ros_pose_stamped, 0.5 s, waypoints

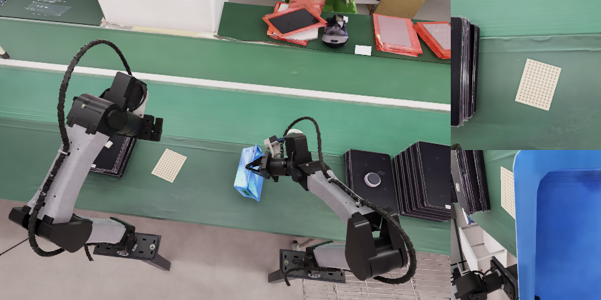R 270 -74 143, 16 83 -54, -3 -54 -84, 7. L 277 251 305, 46 1 -89, -2 -100 -2, 93. Camera -120 -15 931, 49 3 -87, 10 -99 2
right_pose: {position: {x: 0.2696, y: -0.0739, z: 0.1432}, orientation: {x: -0.877, y: 0.052, z: -0.062, w: 0.474}}
right_gripper: {position: 0.0067}
left_pose: {position: {x: 0.2774, y: 0.2514, z: 0.3049}, orientation: {x: -0.971, y: 0.013, z: -0.238, w: 0.010}}
left_gripper: {position: 0.0932}

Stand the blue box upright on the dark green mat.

right_pose: {position: {x: 0.2545, y: -0.0442, z: 0.1202}, orientation: {x: -0.956, y: 0.118, z: -0.030, w: 0.266}}
right_gripper: {position: 0.0000}
